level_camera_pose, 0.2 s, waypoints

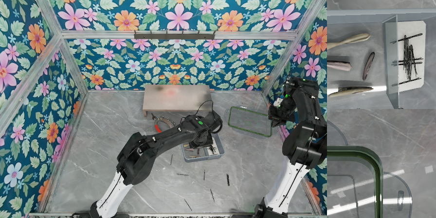R 512 731 499, -1 100 -2, 94 0 -34, 1. L 176 785 428, 23 94 24, 96 -26 8, 31. Camera 886, 0 78 63, 100 0 0
R628683375499600498594500466001 L544696357523594524596474508031

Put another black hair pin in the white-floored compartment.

R628683375499600498594500466000 L523691355517596523587475542033
